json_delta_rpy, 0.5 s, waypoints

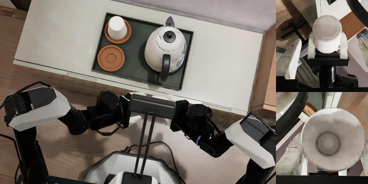R 285 -66 391, 49 59 -64, -79 -1 -62, 74. L 265 31 428, 43 -66 -61, 79 -5 61, 88. Camera 129 13 1596, 16 3 -99, 17 -99 0

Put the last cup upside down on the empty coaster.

{"right": {"position": {"x": -1.8, "y": 16.5, "z": 1.5}, "rotation": {"roll": 3.4, "pitch": 1.2, "yaw": -1.9}, "grip": 0.33}, "left": {"position": {"x": -0.5, "y": -0.1, "z": -0.5}, "rotation": {"roll": 0.1, "pitch": 0.1, "yaw": 0.0}, "grip": 0.88}}
